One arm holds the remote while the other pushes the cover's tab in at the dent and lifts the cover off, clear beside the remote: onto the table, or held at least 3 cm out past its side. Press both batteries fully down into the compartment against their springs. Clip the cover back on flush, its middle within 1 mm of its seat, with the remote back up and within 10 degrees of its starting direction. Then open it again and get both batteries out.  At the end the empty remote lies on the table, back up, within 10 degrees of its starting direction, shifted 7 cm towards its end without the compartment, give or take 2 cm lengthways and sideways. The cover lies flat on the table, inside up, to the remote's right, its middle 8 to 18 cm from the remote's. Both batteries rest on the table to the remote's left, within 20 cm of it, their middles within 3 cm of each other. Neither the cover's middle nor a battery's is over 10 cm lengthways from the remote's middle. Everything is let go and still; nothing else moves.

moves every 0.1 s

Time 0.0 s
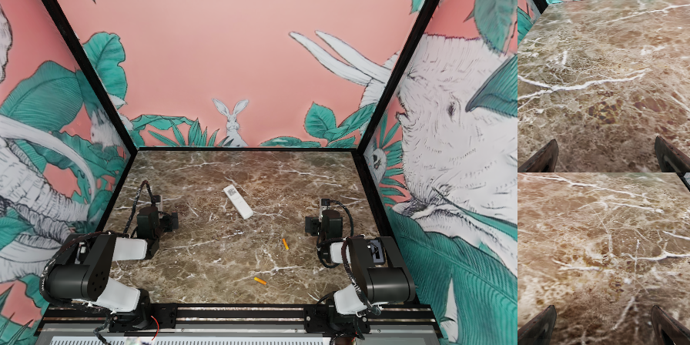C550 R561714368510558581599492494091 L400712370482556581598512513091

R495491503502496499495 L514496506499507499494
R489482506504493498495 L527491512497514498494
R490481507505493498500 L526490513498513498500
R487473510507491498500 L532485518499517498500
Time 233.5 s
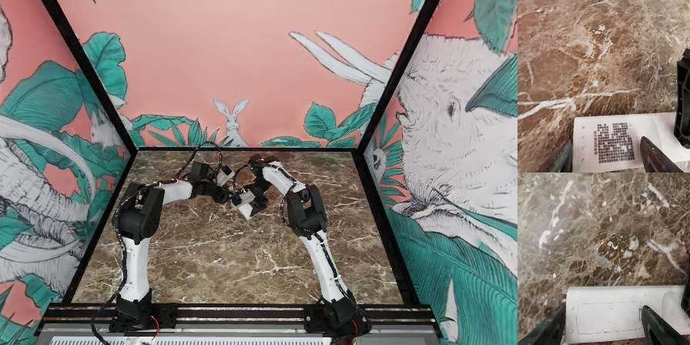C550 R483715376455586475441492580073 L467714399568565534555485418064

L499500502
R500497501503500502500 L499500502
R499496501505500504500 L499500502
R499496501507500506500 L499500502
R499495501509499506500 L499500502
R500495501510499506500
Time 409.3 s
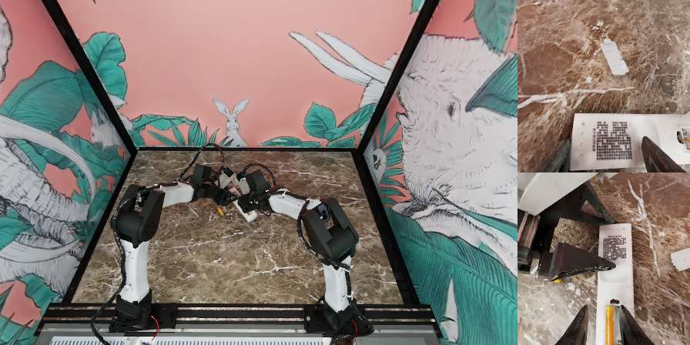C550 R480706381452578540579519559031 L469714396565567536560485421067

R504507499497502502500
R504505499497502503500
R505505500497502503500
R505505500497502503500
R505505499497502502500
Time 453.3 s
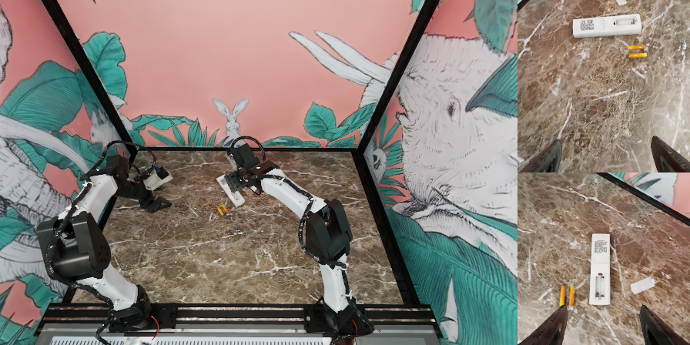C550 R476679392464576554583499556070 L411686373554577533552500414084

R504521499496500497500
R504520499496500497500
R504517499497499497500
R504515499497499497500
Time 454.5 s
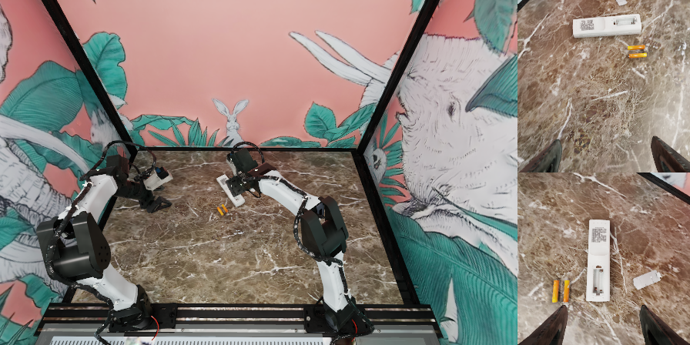C550 R477687391468580550583498556070 L411686373554577533552500414084

hold
hold
R499497501
R499497500
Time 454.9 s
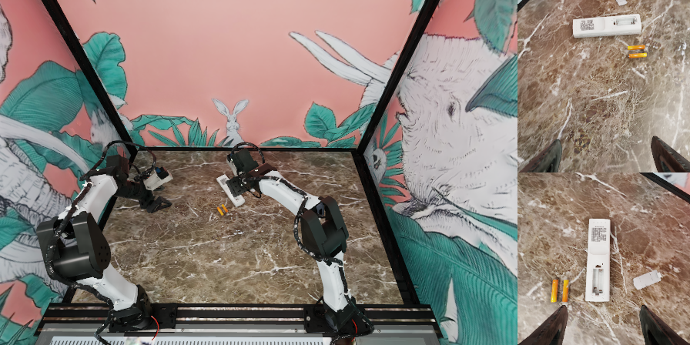C550 R477688391467580550582498557070 L411686373554577533552500414084

R499497500
R500498500
R500497500
R500497500
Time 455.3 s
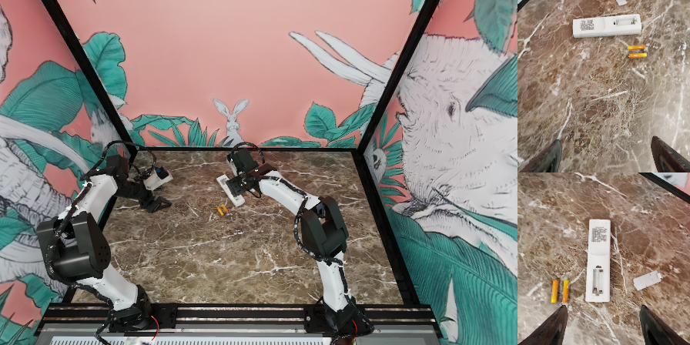C550 R477688391467580550582498557070 L411686373554577533552500414084

R500498500
R500498500
R500498500
R500498500
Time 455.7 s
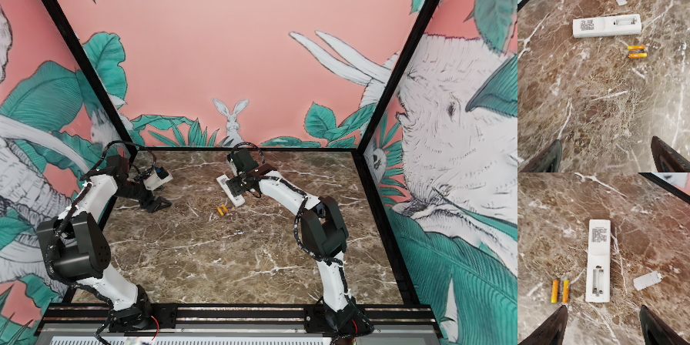C550 R477688391467580550582498557070 L411686373554577533552500414084

R500498500
R500498500
R500498500
R500498500
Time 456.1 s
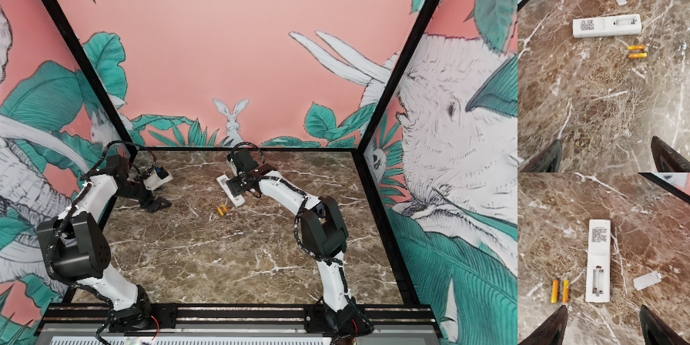C550 R477688391467580550582498557070 L411686373554577533552500414084

R500498500
done
